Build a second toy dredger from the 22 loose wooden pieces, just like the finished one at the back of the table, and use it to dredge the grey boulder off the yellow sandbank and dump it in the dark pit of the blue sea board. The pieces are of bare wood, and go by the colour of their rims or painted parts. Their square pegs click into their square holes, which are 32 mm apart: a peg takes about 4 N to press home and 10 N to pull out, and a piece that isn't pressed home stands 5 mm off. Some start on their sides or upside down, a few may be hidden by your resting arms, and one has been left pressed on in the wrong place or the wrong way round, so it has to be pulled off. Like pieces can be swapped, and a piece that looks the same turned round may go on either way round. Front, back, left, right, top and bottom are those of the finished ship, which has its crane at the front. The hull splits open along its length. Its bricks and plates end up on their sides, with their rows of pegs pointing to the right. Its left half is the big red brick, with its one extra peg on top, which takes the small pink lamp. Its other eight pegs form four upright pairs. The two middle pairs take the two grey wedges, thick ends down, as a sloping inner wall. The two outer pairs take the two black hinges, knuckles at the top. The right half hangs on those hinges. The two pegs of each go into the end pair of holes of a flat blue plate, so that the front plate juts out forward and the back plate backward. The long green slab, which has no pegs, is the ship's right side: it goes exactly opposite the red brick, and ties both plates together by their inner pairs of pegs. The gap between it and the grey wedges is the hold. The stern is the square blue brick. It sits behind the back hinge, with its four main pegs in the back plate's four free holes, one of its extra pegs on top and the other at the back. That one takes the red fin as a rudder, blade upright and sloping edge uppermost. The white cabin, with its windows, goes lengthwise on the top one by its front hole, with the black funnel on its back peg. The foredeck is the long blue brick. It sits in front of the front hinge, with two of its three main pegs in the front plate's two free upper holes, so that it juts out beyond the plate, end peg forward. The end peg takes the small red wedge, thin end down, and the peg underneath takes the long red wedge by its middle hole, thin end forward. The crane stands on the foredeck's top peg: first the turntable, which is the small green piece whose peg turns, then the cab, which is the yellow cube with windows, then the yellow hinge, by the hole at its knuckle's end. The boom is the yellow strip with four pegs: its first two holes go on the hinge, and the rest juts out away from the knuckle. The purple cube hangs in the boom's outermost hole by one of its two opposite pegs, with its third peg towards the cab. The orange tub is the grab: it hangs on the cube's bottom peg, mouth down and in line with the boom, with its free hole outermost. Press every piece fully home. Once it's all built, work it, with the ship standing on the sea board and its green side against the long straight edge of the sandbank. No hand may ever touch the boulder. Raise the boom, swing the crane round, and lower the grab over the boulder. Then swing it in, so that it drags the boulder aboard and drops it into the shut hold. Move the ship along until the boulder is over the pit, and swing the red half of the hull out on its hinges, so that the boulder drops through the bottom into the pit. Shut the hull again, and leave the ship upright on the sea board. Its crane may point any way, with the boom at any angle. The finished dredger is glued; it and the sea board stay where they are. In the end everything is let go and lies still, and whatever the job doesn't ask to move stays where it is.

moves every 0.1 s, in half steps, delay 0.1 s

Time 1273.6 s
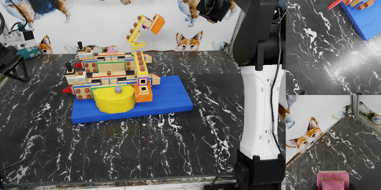C541 R567563440530567568579522443031 L411582361522596516588488455051

R430404469518486504490 L478496515507492513500
R441418471517488503490 L480496512506494511500
R439416471517488503490 L480496512506494511500
R437418467516486504490 L482496510507494510500
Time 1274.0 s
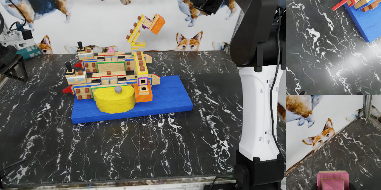C541 R558556439525563573582526449031 L410582361521596517589488456051

R424410466518484504490 L482496510507494510500
R440420467516488504490 L482496510506494508500
R436422463516486504490 L482494510504496510500
R436426460516486504490 L482494510504496510500
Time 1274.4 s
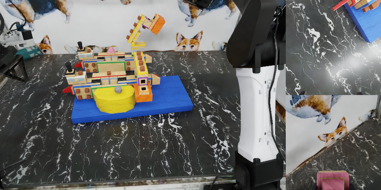C541 R548550437519560577585529457031 L410582361521596517589489456051

R423426456514482505490 L483494512504496510500
R437434462513486504490 L483494512506496508500
R434440462511486503490 L483494512506496508500
R431446459510484504490 L483494512504496510500
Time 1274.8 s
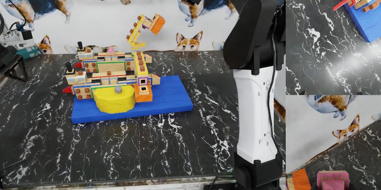C541 R536546434512558581588531465031 L410582361521596517589489456051

R420448456509482503490 L483494512504496510500
R438452460509486503490 L483494512506496508500
R438458460509486503490 L483494512506496508500
R437474462504486501490 L483494512504496510500
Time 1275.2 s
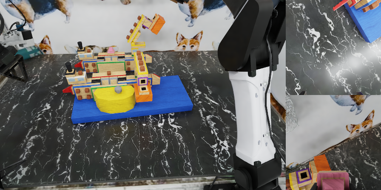C541 R525544431504557582591531473031 L410582361521596517589489456051

R424480458501482501490 L483494512504496510500
R440478461503486500490 L483494512504496510500
R439488463500486500490 L482494510506496508500
R439498466499486499490 L483494512506496508500
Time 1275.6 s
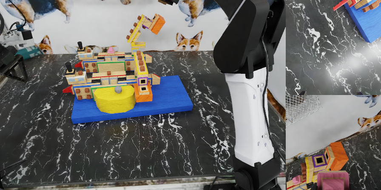C541 R515545427498558581593531480031 L410582361520596517589489457051

R427508463496484496490 L485494510506496508500
R441508469497488497490 L486494512506496508500
R440522470494488494490 L486494512506496508500
R443536473490488493490 L487494510506496508500
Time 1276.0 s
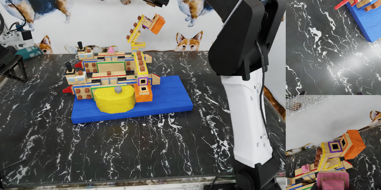C541 R505546423492559580594530487031 L410582361519597517590490457051

R432550470487486490490 L487494510507496507500
R446544476489490492490 L487494510506498506500
R447542471491490492490 L490494510506498506500
R450538468491490492490 L489494509506498506500
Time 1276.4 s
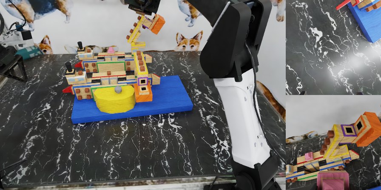C541 R496554420490564576596525491031 L409582362519597518590490457051

R441546466490488490490 L489494509506498506500
R453540471491490492490 L489494509506498506500
R454554470488490489490 L489494509506498506500
R458558468487490488490 L489494509506498506500
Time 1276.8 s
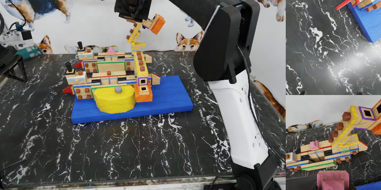C541 R488559416487567573597523496031 L409582362519597518590490457051

R450570463486488486490 L490494507506498506500
R457562467488490486490 L492494506504498504500
R460570464487490485490 L496494504
R463570464486490483490 L497496503
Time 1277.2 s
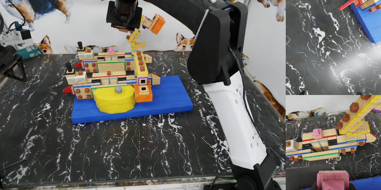C541 R481567412486572569598518500031 L408582362517597519590492458051

R458576460484490482490 L499496501
R467562465487492485490 L499496501
R470562462487492485490 L499496501
R471556461490492485490 L499496501
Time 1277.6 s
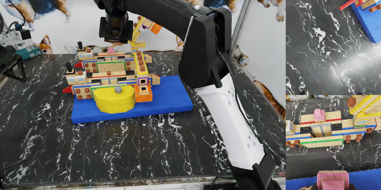C541 R475577408488577562599512504031 L408582362517597519590492458051

R468560458490490485490 L499496501
R474560461490492485490 L499496501
R482564464488494483490
R490556470490496485490
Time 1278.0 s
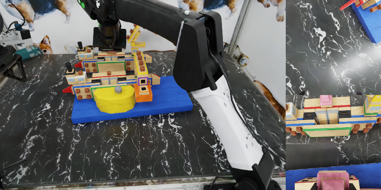C541 R470585404489580559599507509031 L408581362517597519590493458051

R492550470491496486490
R492548470491496486490
R494542472491496486490
R494536475493496487490
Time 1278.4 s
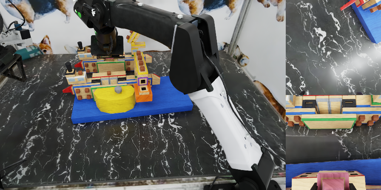C541 R469589402490582556599505510031 L408581362517597519590493458051

R498532476494498489490
R497524477496498490490
R497522477497496492490
R497526477496496490490
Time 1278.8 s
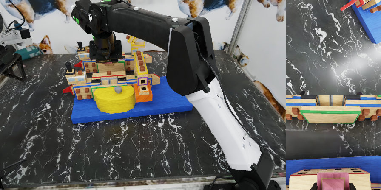C541 R468593400492584554599502512031 L408581362517597520590493458051

R498524479496498490490
R500516483497498492490
R501512484498498493490
R501508484498500493490
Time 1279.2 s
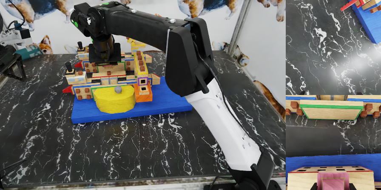C541 R467594399493584553599501512031 L408581362517597520590493458051

R501506487500500494490
R501506487500500494490
R501506487
R501506487
R501506487
R501506487
R501506487
R503506489
R506506491
R507502496
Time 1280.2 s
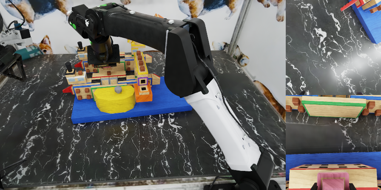C541 R467595398493585553599499513031 L408581362517597520590493458051

R508498500
R507498498
R507498498
R507498498
R507498498
R506496500
R506496500
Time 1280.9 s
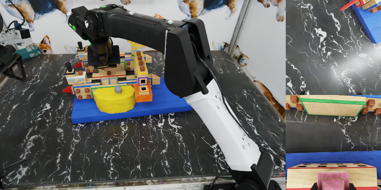C541 R467596398494585553599499513031 L408581362517597520590493458051

R504494499
R504494499
R504494501
R504494501
R504494501
R503494500
R503494500
R504494501
R503494500
R503494500
R503494500
R503494500
R503494500
R503494500
R503494500
R503494500
R503494500
R503494500
R503494500
R503494500
R503494500
R501494501
R501494501
R501494501
R501494501
R501494501
R501494501
R501494501
R501494501
R501494501
R501494501
R500494500
R501494501
R499500501
R497506500501500504490
R496506499
R496508499
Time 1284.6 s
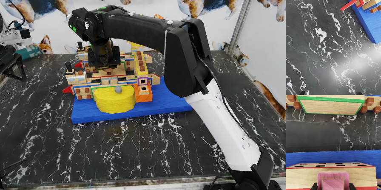C541 R468599397496585552599497513031 L408581362517597520590493458051

R492494503506500508490
R493496502503500508490
R493496502502500507490
R493496502502500507490
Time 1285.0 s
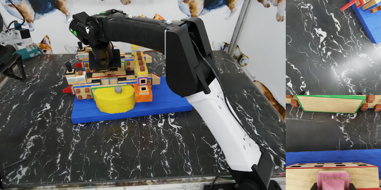C541 R468599397496585553599497512031 L408581362517597520590493458051

R493496502500500506490
R494496500
R494496500
R494496500
R494496500
R494496500
R494496500
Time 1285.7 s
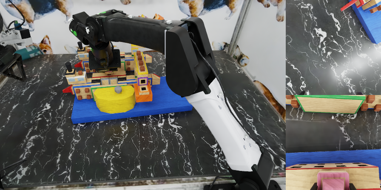C541 R468599397495584553599498512031 L408581362517597520590493458051

R494496500
R497496500
R497496500
R500496500
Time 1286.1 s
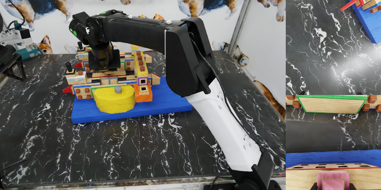C541 R467599397495584553599499512031 L408581362517597520590493458051

R500494500
R500494500
R500494500
R500494500
R500494500
R500494500
R500494500
R500494500
R500494500
R500494500
R500494500
R500494500
R499498499
R499500499
R499502499
hold
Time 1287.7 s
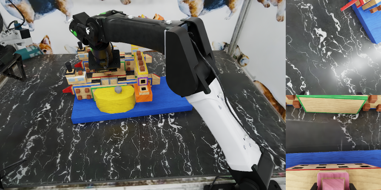C541 R467600397494585553599499512031 L408581362517597520590493458051

hold
hold
R499498499
R499500499
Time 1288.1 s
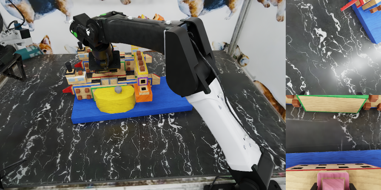C541 R467601397494585553599499512031 L408581362517597520590493458051

R499502499
R499504499
R499504499
R499504499
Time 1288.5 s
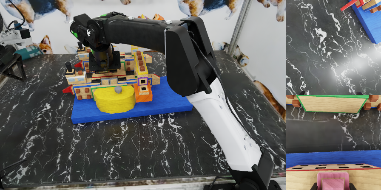C541 R467601397494584553599500512031 L408581362517597520590493458051

R499504499
R499504499
R499504499
R499504499
R499504499
R499504499
R499504499
R499504499
R499504499
R499504499
R499504499
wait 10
R507526490494498494490
R511544483489498492490
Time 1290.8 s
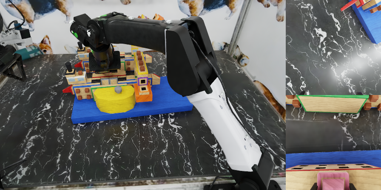C541 R467601397493584554599500512031 L408581362517597520590493458051

R515556479484498488490
R518568473480498483490
R519568471480498483490
R522578468477498481490
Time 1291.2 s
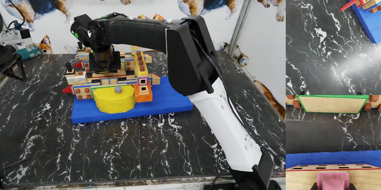C541 R467601397493584554599500512031 L408581362517597520590493458051

R525584466476496479490
R525590463474496478490
R525590463473496479490
R526594461471496478490
R529600458470496476490
R529604456468496475490
R532608453467496474490
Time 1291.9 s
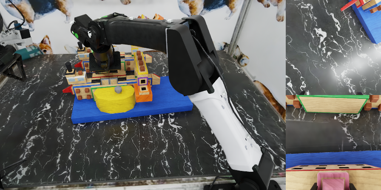C541 R467601397493584554599500512031 L408581362517597520590493458051

R532608453467496474490
R532608453467496474490
R532608453467496474490
R532608453467496474490
R532606453467496474490
R532606453467496474490
R532606453467498474490
R532606453467496474490
R532606453467496474490
R532606453467496474490
R532606453467496474490
R534612450464496474490
R536618446463496472490
R539620446464496474490
R540622444466496478490
R539622446468496475490
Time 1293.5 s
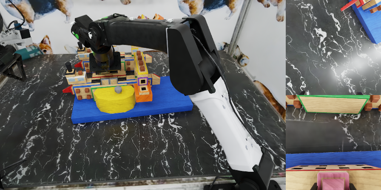C541 R467601397492583555599501513031 L408581362517597520590493458051

R537622444471496469490
R536620446467498462490
R534618447465498458490
R533616448460498458490
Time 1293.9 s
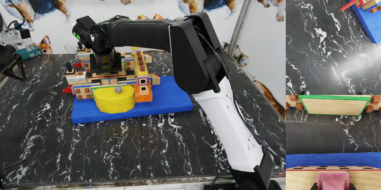C541 R467601397492582556599501514031 L408581362517597520590493458051

R532614450457498461490
R532612450454500467490
R533606448453500474490
R534608450454500481490
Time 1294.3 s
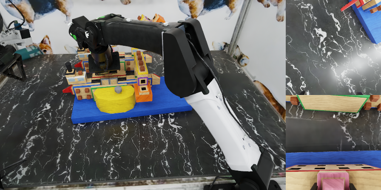C541 R467602397496585552599496513031 L408581362517597520590493458051

R536608448456500485490
R537612447462500488490
R539614443463500489490
R537614444467498485490
